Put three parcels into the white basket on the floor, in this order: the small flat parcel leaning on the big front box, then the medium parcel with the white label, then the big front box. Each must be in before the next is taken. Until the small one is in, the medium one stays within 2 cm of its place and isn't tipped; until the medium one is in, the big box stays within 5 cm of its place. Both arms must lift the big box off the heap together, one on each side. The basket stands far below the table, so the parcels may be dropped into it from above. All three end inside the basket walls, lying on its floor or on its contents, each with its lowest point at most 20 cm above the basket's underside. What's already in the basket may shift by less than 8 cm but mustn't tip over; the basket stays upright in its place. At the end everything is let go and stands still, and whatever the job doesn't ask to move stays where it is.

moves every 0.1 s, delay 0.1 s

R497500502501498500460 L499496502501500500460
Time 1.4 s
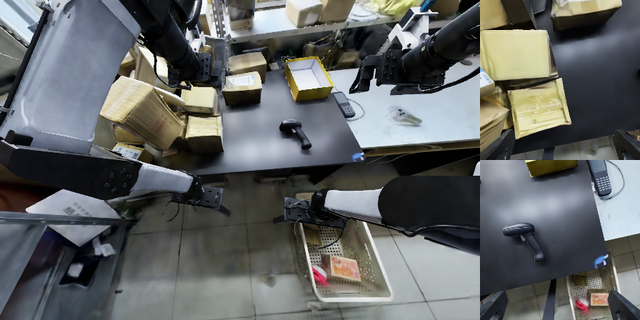C563 R576568330507588547599501485095 L465568346504588546599503486095

R494501504501497500460 L498491504503500501460
R485502509503493500474 L493479509507499502460
R476502513505488500495 L489468513510498503460
R463502518508483500500 L475455517514494504460
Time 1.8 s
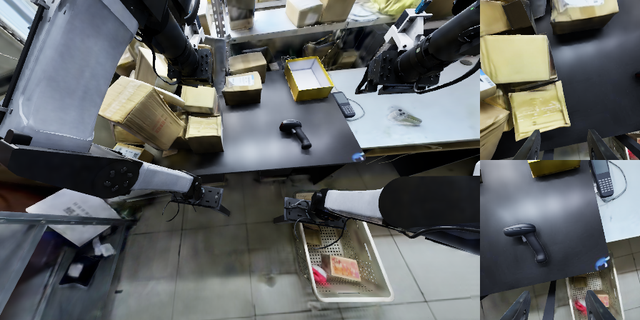C563 R574569331505588548599500488052 L466564347505587550599502486036

R455500522511479501500 L462448518515491506474
R444500526514475502500 L443450515513483505491
R439500529515472503500 L431456512510478503500
R435500530516471503500 L423473503505473499500
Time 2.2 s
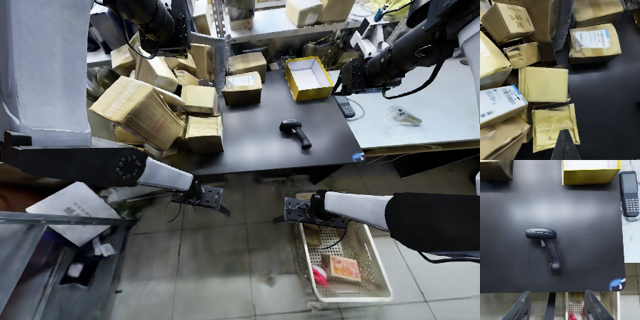C563 R558573337491584554599501514050 L451545355495575566600503504000

R435498530518472504500 L423486496501471495500
R434497528519473505500 L429499487499471490500
R433495527520473505500 L434503483499471485500
R432492526521474506500 L439508478501470482500
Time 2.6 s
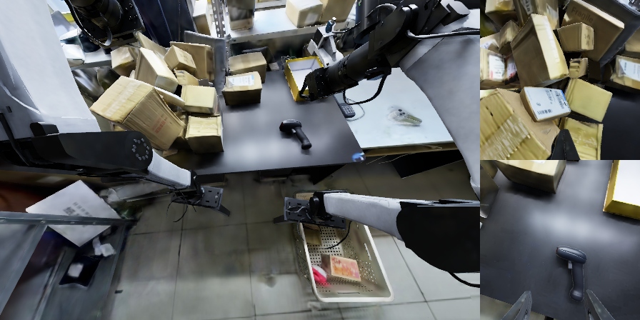C563 R540577343475578558592501538050 L426541353476574563593499536000

R431492525521475506500 L443509475503470480500
R432493524521476507500 L447510471506470479500
R431494524521477507500 L449511468508469479500
R432494523521479507500 L453509463511469481500
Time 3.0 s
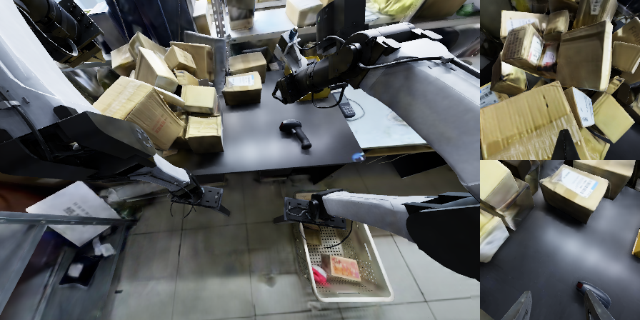C563 R520579348457567561580497560050 L404545343467578554572483568000

R431492522522479508500 L456504460515469485500
R432490520523481508500 L458500456518468489500
R433489519523482509500 L459499454519468492500
R434488515524483510500 L458504453518469494500
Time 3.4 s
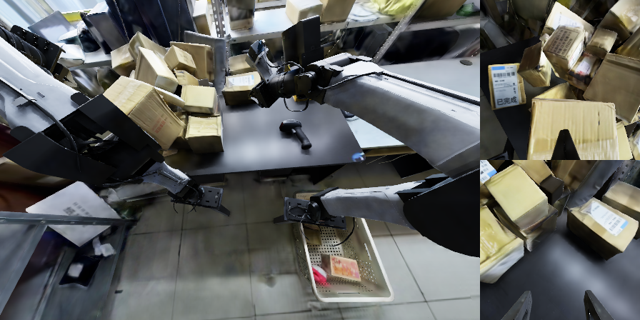C563 R500582353442555560566490574050 L387549327460578548536465587000

R435487513524484510500 L457511452518470496500
R436487509524485511500 L458528457515475494500
R436486507525486511500 L459541462513480492500
R439487504524487512500 L467556478510489489500
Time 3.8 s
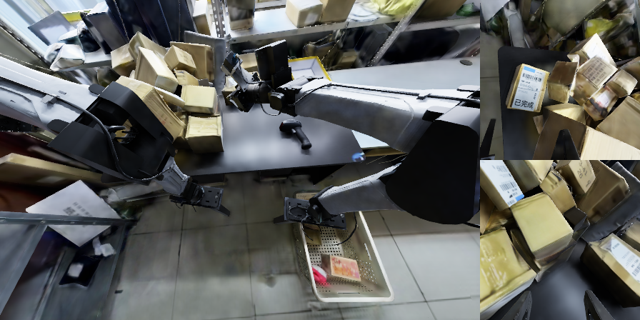C563 R478585356427538558554478582050 L372561307452577541496451587000

R440487501524488513500 L473567490509496486500
R445488498524490513500 L484573505507503483500
R448489496523491513500 L491574511505507482500
R455490495521493512500 L501563516504510485500
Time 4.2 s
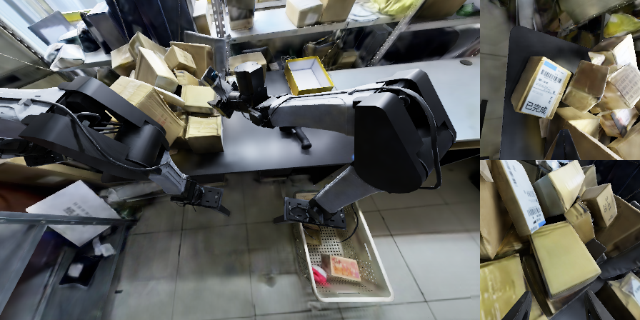C563 R462588355419523553546470583050 L367582304465583543482449584000

R461490495519495512500 L507554517503511487500
R469490496516497510500 L511541516503510490500
R475490497514498509500 L512533516503510491500
R482489499511499507500 L511523512503508493500
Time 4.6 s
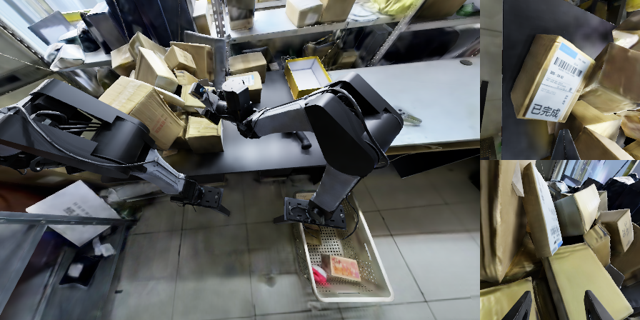C563 R450591353414510549543462582050 L369601307482587546481451585000

R487489501509500506500 L509516510503506495500
R492487502507500505500 L507509507502505497500
R494486502506500504500 L506505506502504497500
R495487502504500504500 L505503505502503497500
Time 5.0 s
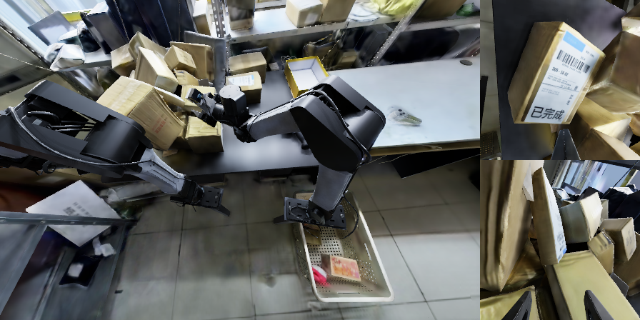C563 R447591352413505549543459580050 L370605309487587547482451585000

R495489502504500503500 L505502504502502497500
R495490502503500503500 L505501504502502498500
R495490502503500502500 L505501504502502498500
R495491502503500502500 L506501504502502498500
